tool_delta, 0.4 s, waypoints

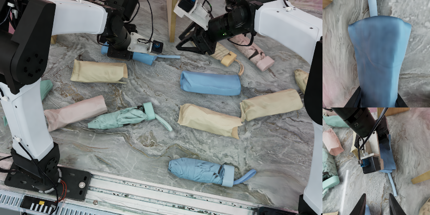R 60 579 511, -78 61 15, 26 10 96, 32. L -95 676 566, 13 91 40, -19 42 -89, 38. Camera 706, 1 88 47, 100 -1 0

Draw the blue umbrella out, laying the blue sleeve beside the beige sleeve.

R530488505506501491499 L495495461500500500462
